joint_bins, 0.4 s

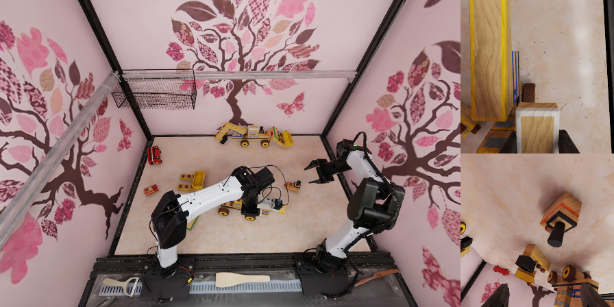R joints -18 101 81 -67 -34 57, 343 -321 145, 21 52 -83, -92 -17 -34, 58. L joints -58 106 92 -65 8 41, 179 -42 143, -2 -23 -97, -98 19 -2, 31. Camera -123 63 887, 63 -1 -77, -2 -100 0

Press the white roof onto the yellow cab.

132 128 131 126 134 92 163 154 135 163 96 133 151 47
